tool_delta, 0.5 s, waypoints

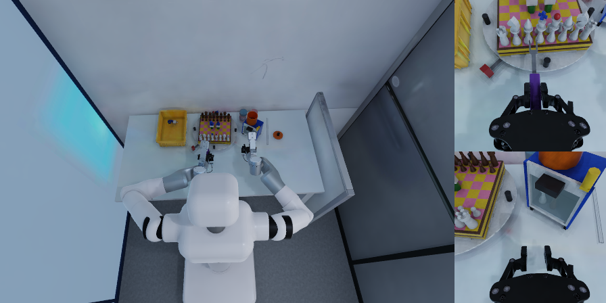R 138 1259 717, -8 59 81, 100 1 9, 26. L -101 1234 652, 8 58 81, 99 0 -10, 16. Camera 1339, 1 88 47, 100 -1 0

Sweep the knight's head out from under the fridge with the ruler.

R503564524493501504501 L503520505505499496485
